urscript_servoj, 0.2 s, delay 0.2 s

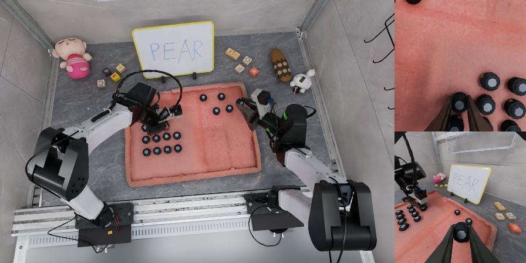R joints -4 73 19 39 -46 -10, 329 -201 158, 72 67 -19, 68 -73 -1, 28. L joints -28 109 68 -35 19 49, 318 76 25, 5 -40 -92, -98 -18 3, 28. Camera 26 -27 827, 30 -2 -95, -8 -100 0
servoj([-0.0662, 1.2820, 0.3403, 0.6771, -0.7977, -0.1792]) # right
rq_move(179) # right
servoj([-0.4865, 1.8988, 1.1788, -0.6042, 0.3243, 0.8636]) # left
rq_move(180) # left

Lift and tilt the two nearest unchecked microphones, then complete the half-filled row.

servoj([-0.0394, 1.2749, 0.3892, 0.5969, -0.7635, -0.1989]) # right
rq_move(207) # right
servoj([-0.4887, 1.8895, 1.1829, -0.6010, 0.3195, 0.8537]) # left
rq_move(139) # left
